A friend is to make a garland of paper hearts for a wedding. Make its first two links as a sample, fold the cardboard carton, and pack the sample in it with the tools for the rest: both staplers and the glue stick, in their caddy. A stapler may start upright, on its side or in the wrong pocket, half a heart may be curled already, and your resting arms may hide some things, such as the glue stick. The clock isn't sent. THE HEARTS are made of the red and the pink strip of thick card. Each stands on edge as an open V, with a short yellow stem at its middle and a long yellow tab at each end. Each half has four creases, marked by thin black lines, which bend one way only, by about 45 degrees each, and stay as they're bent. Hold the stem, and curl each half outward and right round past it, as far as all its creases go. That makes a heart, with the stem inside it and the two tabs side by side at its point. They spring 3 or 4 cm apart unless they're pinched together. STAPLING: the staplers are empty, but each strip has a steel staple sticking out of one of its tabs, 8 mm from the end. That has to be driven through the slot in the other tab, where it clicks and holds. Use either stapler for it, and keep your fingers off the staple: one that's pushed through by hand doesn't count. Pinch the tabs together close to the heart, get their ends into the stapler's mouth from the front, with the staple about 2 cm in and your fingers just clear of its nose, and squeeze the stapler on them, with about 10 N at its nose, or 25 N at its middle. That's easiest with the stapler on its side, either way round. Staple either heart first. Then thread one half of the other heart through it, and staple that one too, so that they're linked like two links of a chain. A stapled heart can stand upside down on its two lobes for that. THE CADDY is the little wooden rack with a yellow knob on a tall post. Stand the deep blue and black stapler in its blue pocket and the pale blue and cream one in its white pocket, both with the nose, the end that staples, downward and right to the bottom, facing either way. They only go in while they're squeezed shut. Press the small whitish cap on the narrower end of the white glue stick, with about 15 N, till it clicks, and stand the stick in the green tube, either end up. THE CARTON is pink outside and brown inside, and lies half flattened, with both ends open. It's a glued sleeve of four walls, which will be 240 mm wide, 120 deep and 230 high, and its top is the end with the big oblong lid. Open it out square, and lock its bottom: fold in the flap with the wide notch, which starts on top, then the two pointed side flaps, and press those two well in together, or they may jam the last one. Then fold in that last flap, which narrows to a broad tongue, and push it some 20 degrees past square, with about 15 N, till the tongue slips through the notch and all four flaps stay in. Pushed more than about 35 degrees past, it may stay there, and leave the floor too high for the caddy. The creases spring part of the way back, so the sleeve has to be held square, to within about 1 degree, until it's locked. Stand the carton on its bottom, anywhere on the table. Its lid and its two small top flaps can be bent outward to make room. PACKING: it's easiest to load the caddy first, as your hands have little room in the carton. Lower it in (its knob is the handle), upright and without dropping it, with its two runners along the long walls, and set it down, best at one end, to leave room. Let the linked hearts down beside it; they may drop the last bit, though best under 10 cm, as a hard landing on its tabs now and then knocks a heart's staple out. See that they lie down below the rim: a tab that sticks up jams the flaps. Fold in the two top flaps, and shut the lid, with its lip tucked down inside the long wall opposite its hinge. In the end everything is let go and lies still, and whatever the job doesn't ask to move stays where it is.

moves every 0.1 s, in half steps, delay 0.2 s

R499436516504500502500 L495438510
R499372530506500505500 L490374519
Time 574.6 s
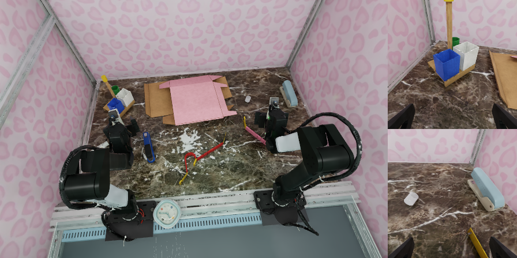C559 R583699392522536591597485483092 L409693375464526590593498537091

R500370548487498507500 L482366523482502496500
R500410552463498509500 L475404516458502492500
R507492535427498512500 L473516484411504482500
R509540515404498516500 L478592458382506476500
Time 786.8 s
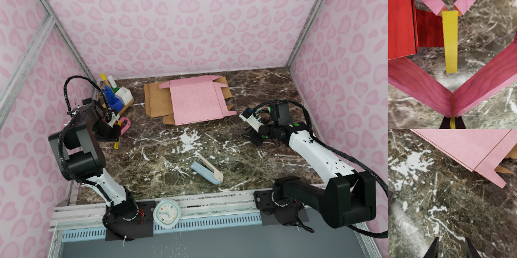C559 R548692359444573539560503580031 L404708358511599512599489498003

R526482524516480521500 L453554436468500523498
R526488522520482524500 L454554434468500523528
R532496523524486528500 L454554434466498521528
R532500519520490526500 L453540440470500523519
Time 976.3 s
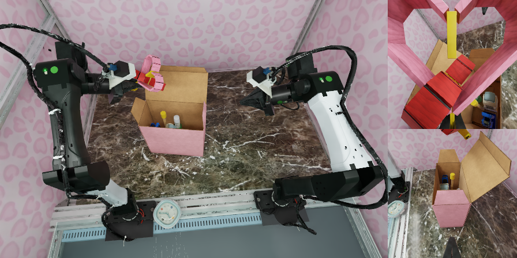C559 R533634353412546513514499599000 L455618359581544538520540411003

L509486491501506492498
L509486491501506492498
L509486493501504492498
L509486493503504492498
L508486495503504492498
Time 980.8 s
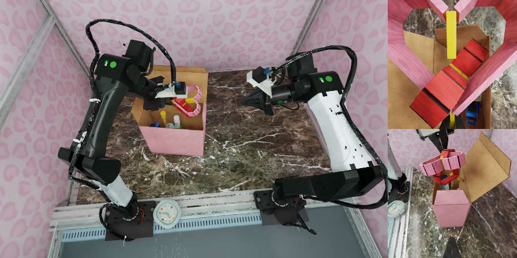C559 R533634353412546513514499599000 L475641358550584520495526404003

L497504512
L497504510
L497504508
L498502504
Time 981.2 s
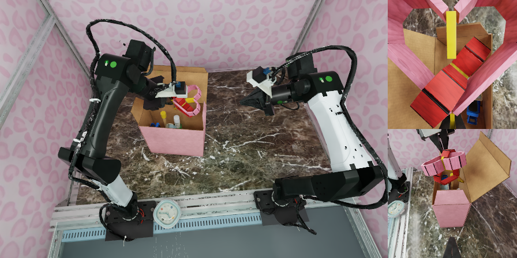C559 R533634353412546513514499599000 L475641359550584521495527404003

L498502504
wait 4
L500506504502510502498
L499510506506518503498
L501514506508528501498
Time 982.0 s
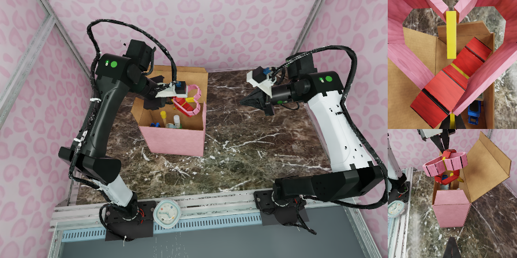C559 R533634353412546513514499599000 L475641359549584521496527404003

L504514504510534501498
L506512503512538499498
L510512501512542497498
L510514501510542495498
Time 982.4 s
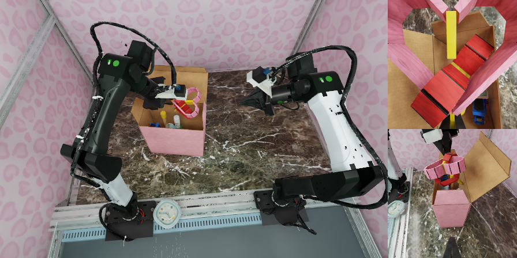C559 R533634353412546513514499599000 L475644361549585519485530406003

L510516501510542495498
L512518501508542495498
L512518499508542495498
L514520499506540497498
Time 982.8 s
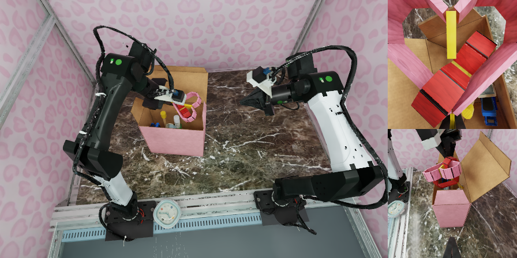C559 R533634353412546513514499599000 L475647362551585515469534411003

L512522499506538497498
L512516501504532496498
L512510503504528496498
L512510503498518498498
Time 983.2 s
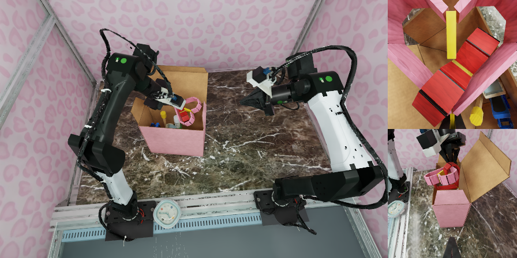C559 R533634353412546513514499599000 L476651364552585510454537419003

L510508501494510497498
L508500495494506497498
L505500490492504499498
L505502488492504499498
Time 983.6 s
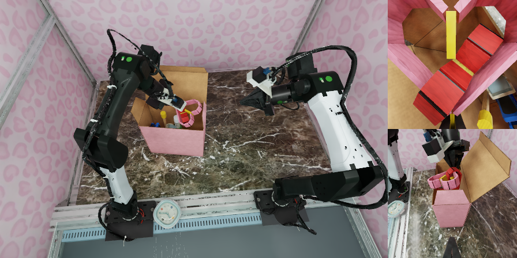C559 R533634353412546513514499599000 L477655366551586506448536422003

L503506486490502499498
L501510484488502501498
L500514480486504501498
L500514480486504501498
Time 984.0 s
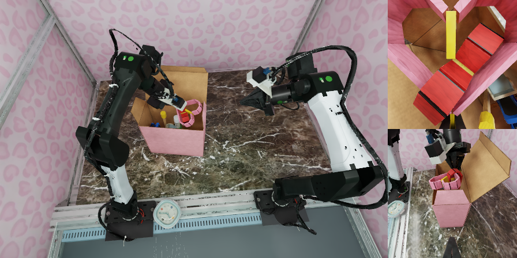C559 R533634353412546513514499599000 L477656367551586505448535422003

L500510480488502501498
L500506478490502499498
L500504478490502499498
L500502480492504499498
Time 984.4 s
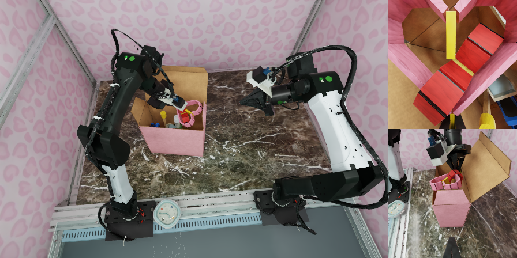C559 R533634353412546513514499599000 L477657367550586504448533421003

L500496482494502499498
L500496482494502499498
L500496482494502499498
L502496482494502499498
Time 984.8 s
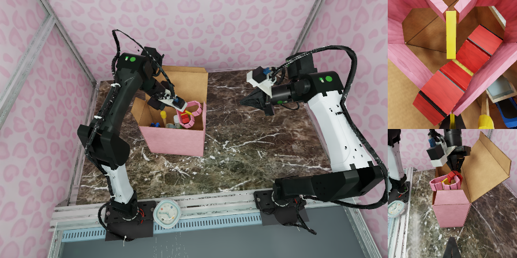C559 R533634353412546513514499599000 L477658367550587503448532421003

L502496482494502499498
L502496482494502499498
L502496482494502499498
L501496484494502499498
L501496486
L503496490
L503494492
L503494494
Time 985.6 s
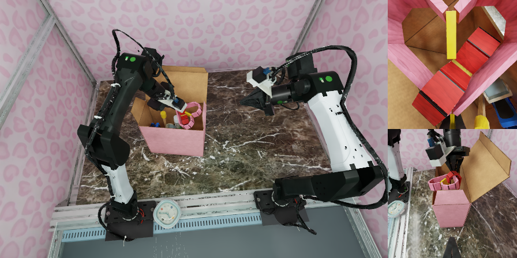C559 R533634353412546513514499599000 L476658365549587501448530420003

L503494494
L503494494
L505494494
L505494494
L505494494
L503494494
L505494494
L502494496
L501482492500494498498
L497470488502486498498
L497476490498478500498
L497486494496472504498
L496502500491470507498
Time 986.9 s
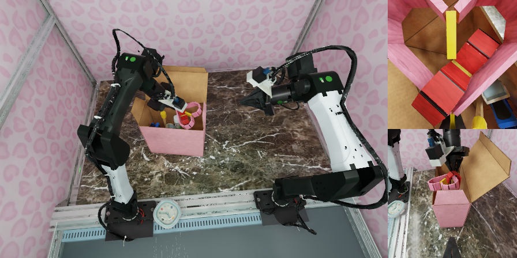C559 R533634353412546513514499599000 L476658365549587500450529418003

L495516506487468511498
L495524508489470515498
L493530509490472519498
L493534507492474525498
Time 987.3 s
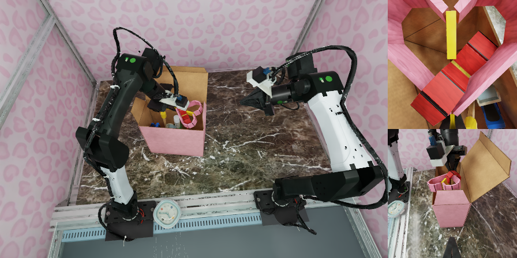C559 R533634353412546513514499599000 L476658363546589501460522411003

L491534507493474530498
L490538505495476532498
L488542505493478534498
L486546503495478534498
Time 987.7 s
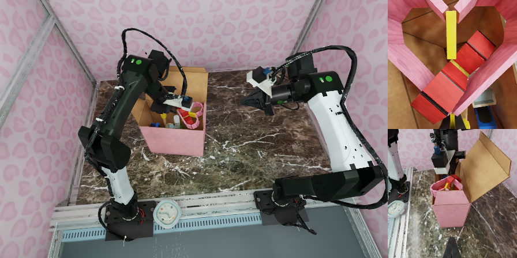C559 R533634353412546513514499599000 L477661363537593502468515406003

L484550505495480536498
L484548505495486532498
L483542507496488526498
L482532504498490522498
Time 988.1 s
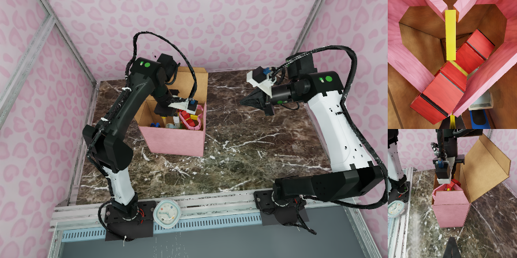C559 R533634353412546513514499599000 L477665362525597503475509404003

L482530504500490522498
L482530504500490524498
L483526507500492520498
L481528506498492520498
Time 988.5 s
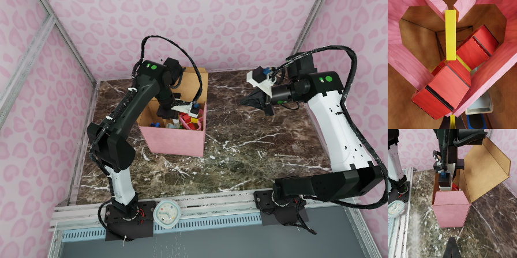C559 R533634353412546513514499599000 L476669361517599502477506403003

L480532504498492522498
L480532504498492522498
L479532506498494520498
L479530508498496520498
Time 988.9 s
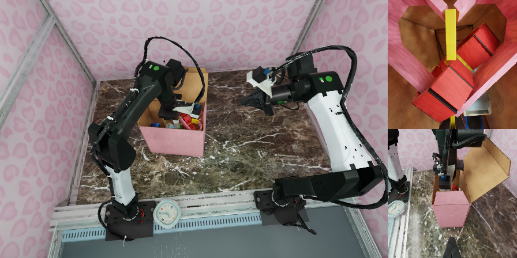C559 R533634353412546513514499599000 L477669361515599502480505402003

L479530508498498518498
L479530508498498518498
L479530508498498518498
L479530508498498518498
L479530508498498518498
L479530508498498518498
L479528510498498518498
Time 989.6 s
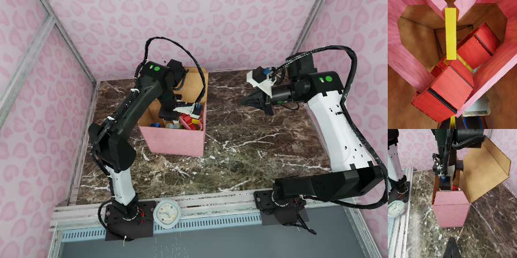C559 R533634353412546513514499599000 L477669360514599502481505402003

L479522510500498518498
L479518510501500516498
L479516510501500514498
L479516510501500514498
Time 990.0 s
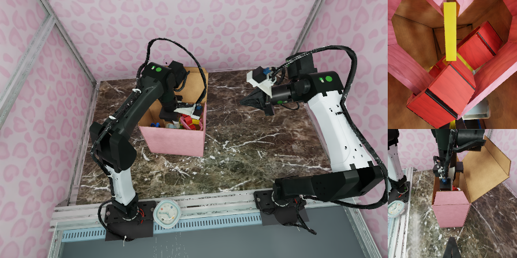C559 R533634353412546513514499599000 L477671360512599501482503402003

L479516510501500514498
L479516510501500514498
L479516510501500514498
L479516510501500512498
L479516510501500512498
L479516510501500512498
L479516510501500512498
L479516510501500512498
L479516510501500512530
L479516510501500512530
L487508509501500508520
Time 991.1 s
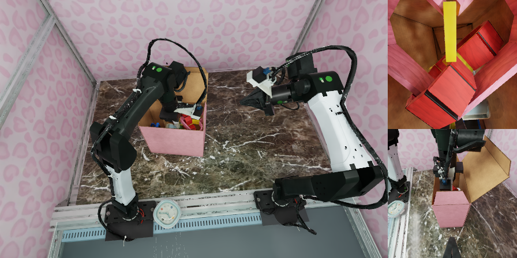C559 R533634353412546513514499599000 L476671360511599501482503402007

L496496504
L498496502
L498496502
L498496502
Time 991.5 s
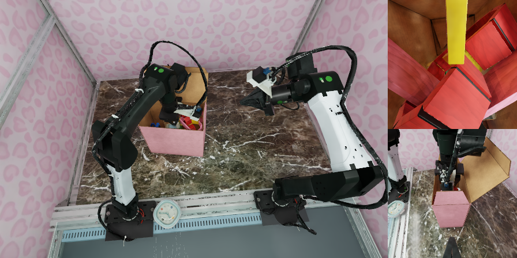C559 R533634353412546513514499599000 L475673361506600501482503402031

L498496502
L498496500
L498496502
L498496502
L498496502
L498496502
L498496502
L498496502
L498496502
L498496502
hold
L498496500
L498496500
L498496502
L498496502
L498496502
L502464502510502495500
L504432502519500490500
L506426501521500488500
L510422495517498483500
L511438489511498485500
L515448489507498487500
L513462487505498488500
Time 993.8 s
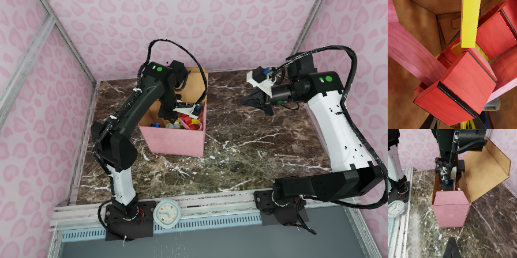C559 R533634353412546513514499599000 L473670363504600506482507402031

L513470485503500488500
L513478485499500488500
L512484483497500490500
L512490481495500490500
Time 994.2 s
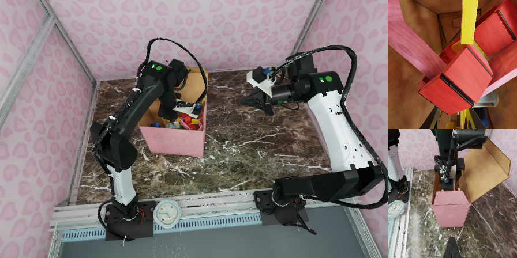C559 R533634353412546513514499599000 L473669363504600507483508402031

L512490481495500492500
L514486483497500490500
L515482487499500490500
L515482487499500488469
L515482487499500488469
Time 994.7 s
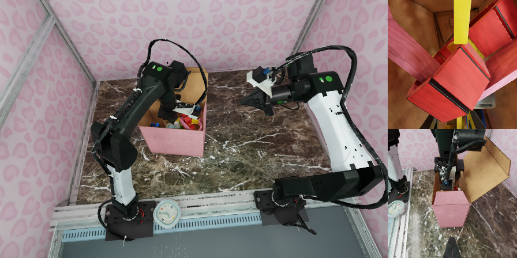C559 R533634353412546513514499599000 L473670362503600505483506402031

L515482487499500488488
L515480489499500488495
L515480489501500488495
L515480489501500488495
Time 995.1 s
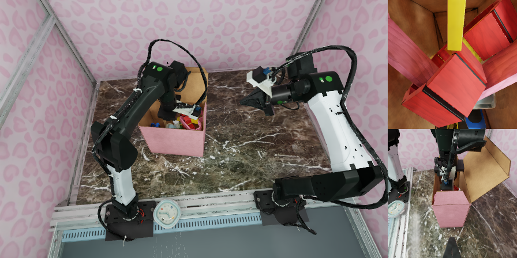C559 R533634353412546513514499599000 L473671362503600505483505402006

L515482489501500488495
L515480489501500488495
L515482489501500488495
L515480489501500488495
L515480489501500488495
L515480489501500488495
L515480489501500488495
L515480489501500488495
L515480491501500490495
L515482491501500490495
L513482491501500490495
L513482493501502490495
L513482493503502490495
L513482493503502490495
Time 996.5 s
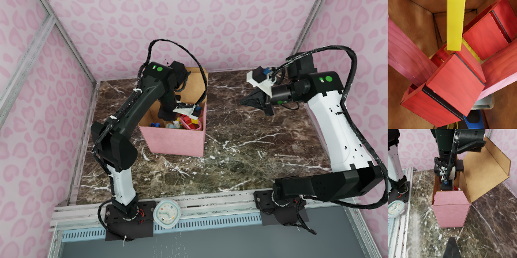C559 R533634353412546513514499599000 L473671361503600504484504401006

L512482495503502490495
L512482495503502490495
L512482495503502490495
L512482495503502490495
L512482495503502490495
L512484495503502492495
L510488497503502494495
L508492501
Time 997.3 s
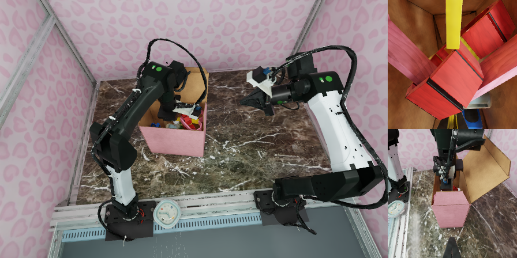C559 R533634353412546513514499599000 L473670361505600504484505401006

L508494501
L506494503
L506494503
L506494503
L506494503
L506494503
L506494503
L506494503
L506494503
L504494502
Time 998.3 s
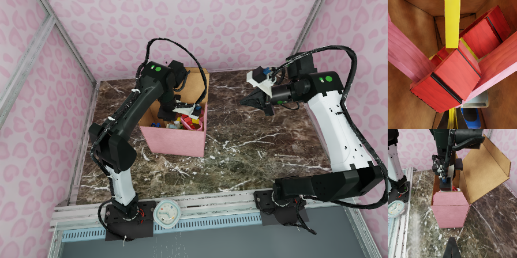C559 R533634353412546513514499599000 L474669360506600504484505401006

L504498502
L502498504
hold
hold
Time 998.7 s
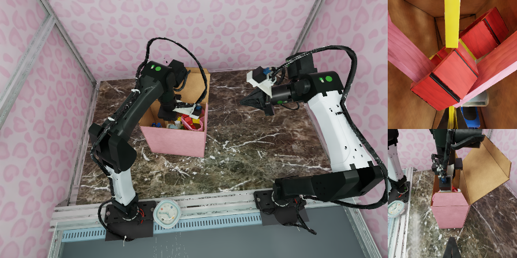C559 R533634353412546513514499599000 L474668360507600504483505402006

hold
L500502504
hold
hold
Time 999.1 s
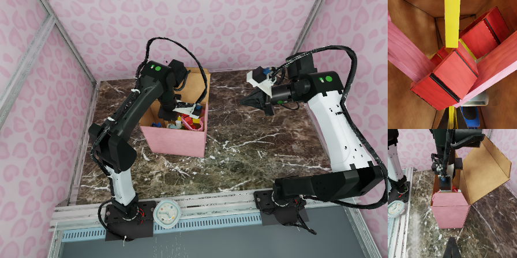C559 R533634353412546513514499599000 L475668360507600504483506402006

L496474504509502493495
L494446505519506486495
L491436509522510480495
L491438515524512478495
L492456517518518479495
L494474524516520481495
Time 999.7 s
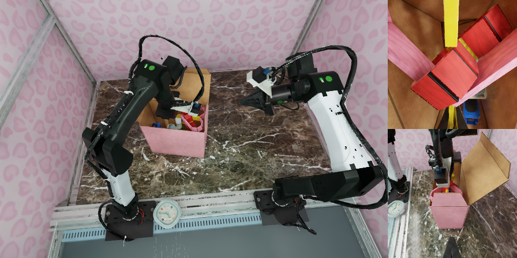C559 R533634353412546513514499599000 L475661360514598511481514403006

L501484536513526485495
L506486543513530487495
L507484539513532489495
L507494533509534491495
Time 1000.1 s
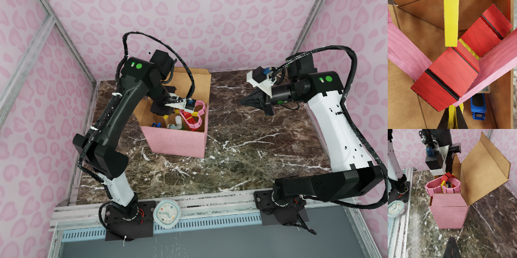C559 R533634353412546513514499599000 L475655361527595516473523406006

L502508524502530496495
L498514518500524498495
L491528513494510503495
L487540509489500509495
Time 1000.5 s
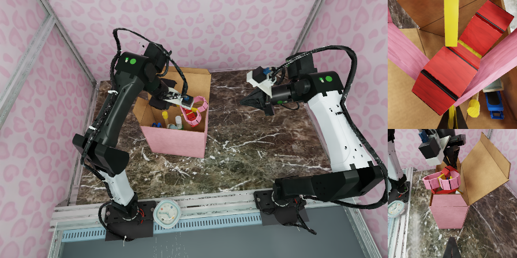C559 R533634353412546513514499599000 L478650364537591517460532414006

L485548509487494513495
L483554509485492513495
L481556510485490515495
L481554514485486515495
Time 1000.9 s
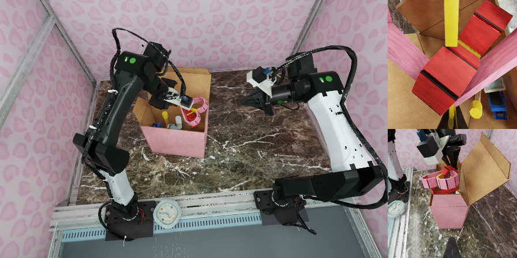C559 R533634353412546513514499599000 L478651364538591516457532416006

L480552518486482517495
L480552518486482517495
L480552518488482519495
L481552516488482517495
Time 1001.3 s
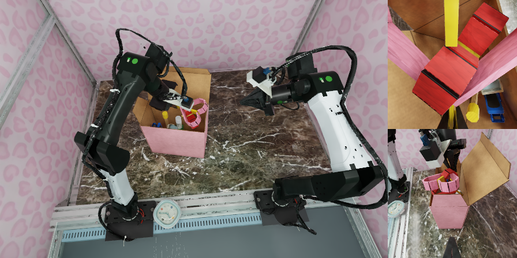C559 R533634353412546513514499599000 L478653364537592513459529413006

L481546516490486517495
L481542516493488515495
L480540518493490515495
L483540517493490515495
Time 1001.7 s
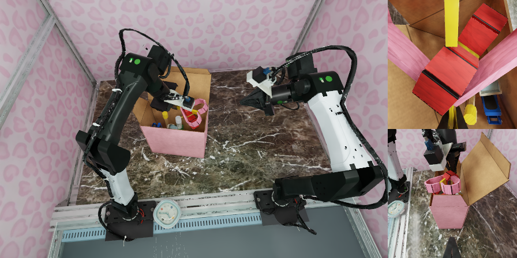C559 R533634353412546513514499599000 L477655364534593513463526411006

L483540517493492513495
L483540517493492513495
L483540517493492513495
L483540517493492513495
